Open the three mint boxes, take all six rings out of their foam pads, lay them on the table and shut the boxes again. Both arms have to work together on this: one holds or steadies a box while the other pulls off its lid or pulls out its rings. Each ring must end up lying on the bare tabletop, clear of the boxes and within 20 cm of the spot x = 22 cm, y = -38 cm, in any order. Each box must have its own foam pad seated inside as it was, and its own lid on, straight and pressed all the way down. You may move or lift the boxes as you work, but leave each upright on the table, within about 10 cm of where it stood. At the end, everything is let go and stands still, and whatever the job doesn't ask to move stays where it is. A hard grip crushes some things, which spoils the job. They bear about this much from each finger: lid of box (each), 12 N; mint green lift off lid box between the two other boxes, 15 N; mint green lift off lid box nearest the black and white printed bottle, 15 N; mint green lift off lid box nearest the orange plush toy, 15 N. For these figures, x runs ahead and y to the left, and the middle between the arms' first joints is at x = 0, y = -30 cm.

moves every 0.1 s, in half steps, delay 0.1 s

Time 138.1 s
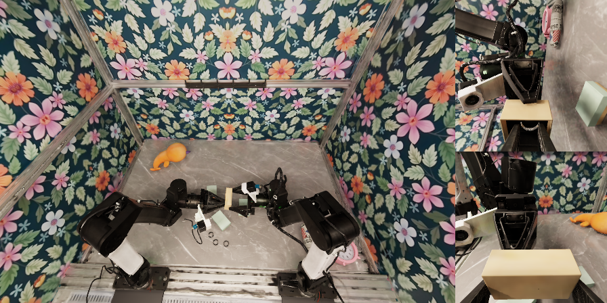C548 R497675341401505509509502600075 L494674336599511497489599499019

hold
L502498500502500498510
L502498500500500498510
L502500500500500500505
L504502501
L506502501
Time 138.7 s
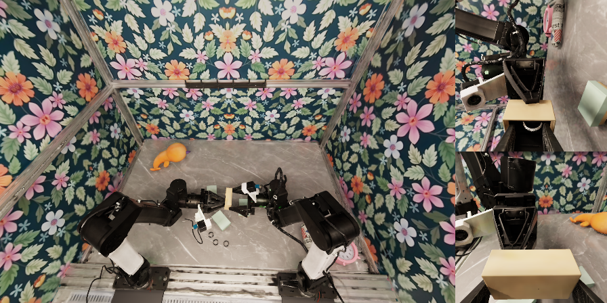C548 R497675341401505509509502600075 L494673336599510497490599500028

L506502499
L504504501
L502504500
L502504500
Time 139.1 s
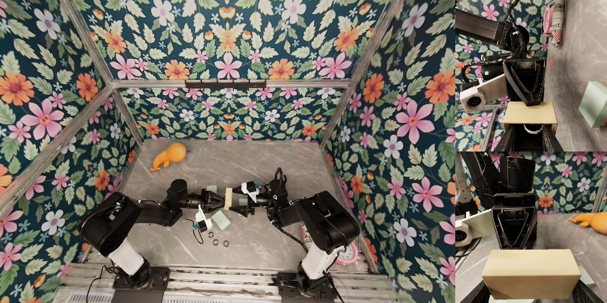C548 R497675341401505509509502600075 L495673336599510497490599500028

L502504500
L502504500
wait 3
L500502502500500500495
L500502500500500500495
L500502500500500500494
L500500500500500500494
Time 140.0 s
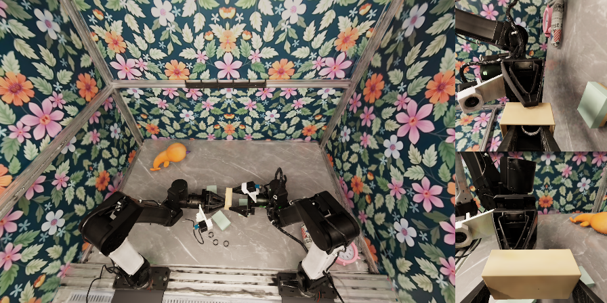C548 R497675341401505509509502600075 L495674336599511497489599499023

L500498500500500500494
L500496500500500498494
L500496500500500498494
L500496500502500498495
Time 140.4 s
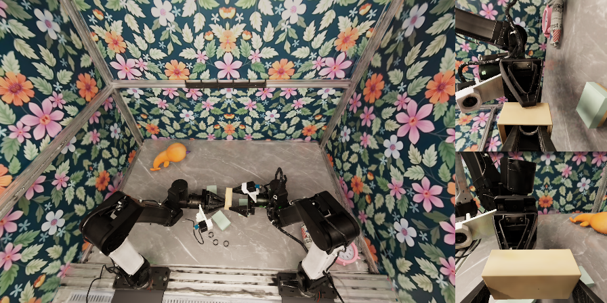C548 R497675341401505509509502600075 L495674336599511497489599498019

L500494500502500498495
L500496500502500498507
L500496500
L500496500
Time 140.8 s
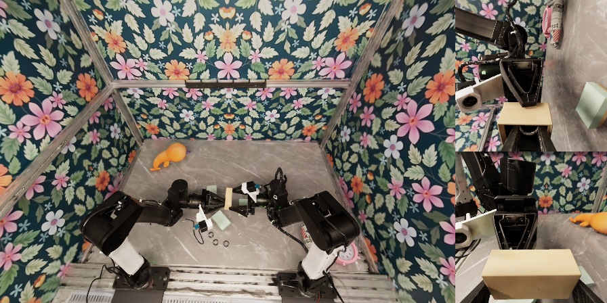C548 R497675341401505509509502600075 L495674336599511497489599498019

L500496500
L500496500
L500494500
L500496500
L500496500
L500496500
L500496500
L500496500
L500496500
L500496500
L500496500
L500496500
L500496500
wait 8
L486496499
L471494501
L461492501
L453492499
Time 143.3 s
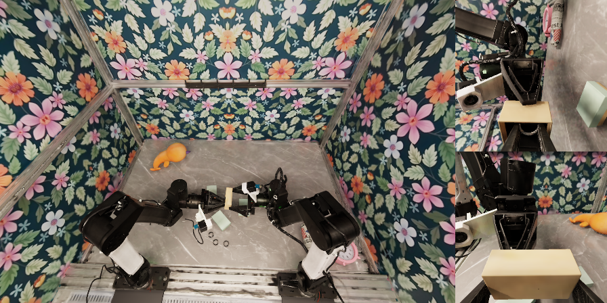C548 R497675341401505509509502600075 L493673337600510498490600500019

L452502493
L451518489495504505500
L500500500500500500500
L500500500
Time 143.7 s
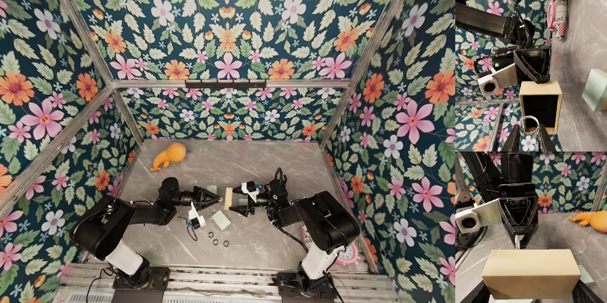C548 R497675341401506509510502600075 L487670339600507500493600504019

L504502501
L495510505495498503500
L495514505493498505500
L495512503493498503500
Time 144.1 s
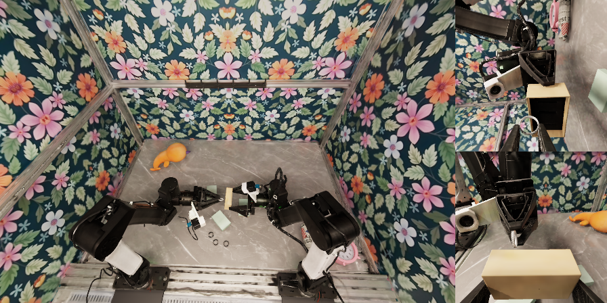C548 R497675341401506509510502600075 L488668338600506499495600507019

L498506502498500502500
L500502500
L500506500
L498510500493500503500
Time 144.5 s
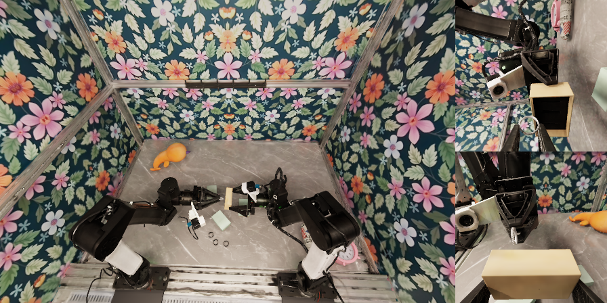C548 R497675341401505509510502600075 L489667338600504499496599509019

L498510502493498503500
L498510502493498503500
L498514502491498504500
L498516502491498504500
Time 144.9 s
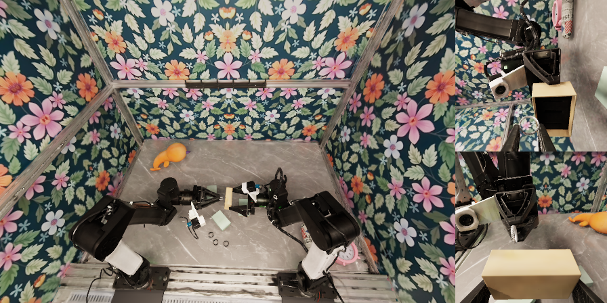C548 R497675341401505509510502600075 L489666338600503499497599511019

L498516502491500506500
L498518502491500506500
L498518502489500506500
L497518504489498506500
L498518502489498506500
L497518504489498506500
L498518502489498506500
L498518502489500506500
L498518502489500506500
L498518502489500506500
L497518504489498506500
L498518502489498506500
L498518502491498506500
L498518502491498506500
L498516502491498506500
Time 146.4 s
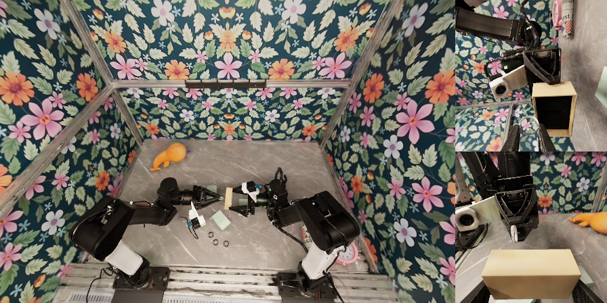C548 R497675341401505509509502600075 L489666338600503499497599511019

L498516502491500504500
L498514502493500505500
L498514502493500505500
L498514502493500505500
L498514502493500505500
L486516499491498506500
L474518499489498506500
L464532495477494514500
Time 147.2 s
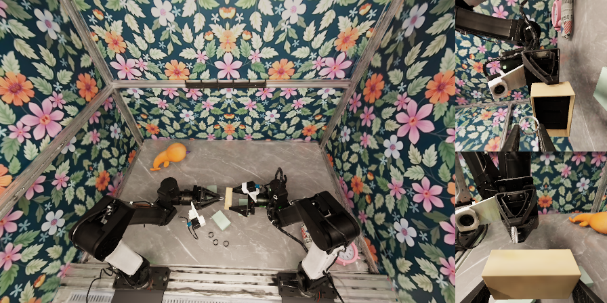C548 R497675341401505509509502600075 L488666339600504500496599510019

L462550485464492520500
L466568475452492526500
L466580473446490529500
L466588477443488532500
